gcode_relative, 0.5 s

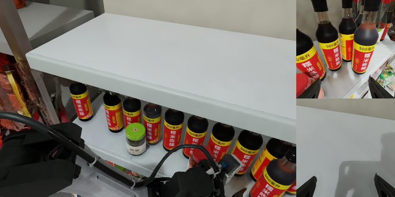R 274 -275 419, 85 -1 -52, 0 -100 1, 92. L 167 -126 146, 61 -75 -24, -78 -62 -4, 75. Camera -132 39 638, 76 12 -64, 16 -99 0

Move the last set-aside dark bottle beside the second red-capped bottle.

T2 G91 G1 X-9.0 Y-35.5 Z-2.9 A0.0 B-0.1 C-1.6 S74.9
